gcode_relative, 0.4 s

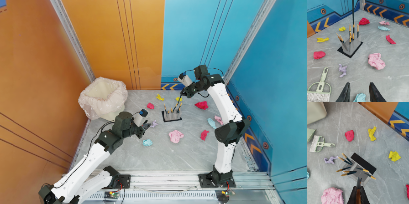R 449 -127 278, 39 48 -78, 71 -70 -8, 6. L 240 97 255, 57 -67 -49, -76 -65 0, 29. Camera -121 64 867, 65 0 -76, -1 -100 -1

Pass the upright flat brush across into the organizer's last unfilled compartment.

T1 G91 G1 X10.9 Y-5.0 Z-43.7 A-2.2 B2.4 C-1.5 S0.0
T2 G91 G1 X0.3 Y0.0 Z1.9 A-0.2 B-0.4 C0.0 S29.8
